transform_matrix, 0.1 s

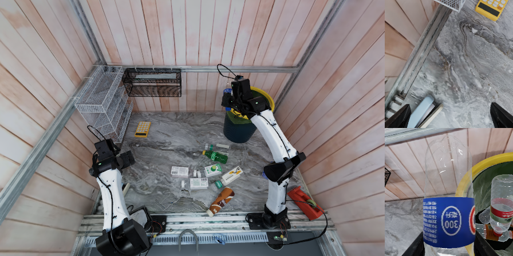R 503 -122 359, 83 7 -55, -3 -98 -18, 50. L 243 428 181, 48 23 -85, 45 -89 2, 90. Camera -110 87 895, 62 -2 -78, -3 -100 1
right matrix: 0.555 -0.034 0.831 0.503 -0.171 -0.983 0.073 -0.122 0.814 -0.182 -0.551 0.359; gripper: 0.050
left matrix: 0.752 0.447 0.484 0.243 0.386 -0.894 0.226 0.428 0.534 0.016 -0.846 0.181; gripper: 0.090

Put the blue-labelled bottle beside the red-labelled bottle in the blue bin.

right matrix: 0.371 0.033 0.928 0.509 -0.120 -0.989 0.083 -0.188 0.921 -0.143 -0.363 0.409; gripper: 0.009
left matrix: 0.753 0.447 0.483 0.243 0.386 -0.894 0.226 0.428 0.533 0.016 -0.846 0.180; gripper: 0.091
